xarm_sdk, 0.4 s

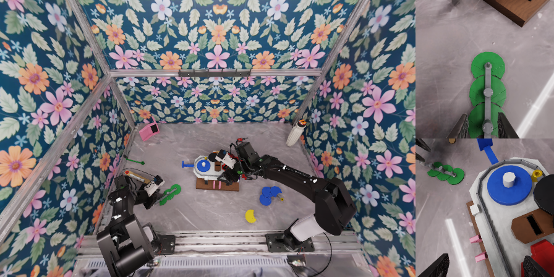R 274 -15 140, 16 67 -72, 87 -44 -21, 74. L 207 296 67, 45 -51 -74, -77 -64 -3, 31. Camera -119 62 883, 64 -1 -77, -1 -100 0
right.set_servo_cartesian([274.2, -14.7, 140.0, -163.7, -41.2, 52.2])
right.set_gripper_position(669)
left.set_servo_cartesian([207.3, 295.7, 66.8, -178.0, -42.6, -51.7])
left.set_gripper_position(281)

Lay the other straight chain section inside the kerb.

right.set_servo_cartesian([233.2, 16.5, 165.0, -144.6, -63.8, 34.5])
right.set_gripper_position(673)
left.set_servo_cartesian([206.5, 288.4, 68.9, -180.1, -44.1, -51.0])
left.set_gripper_position(285)
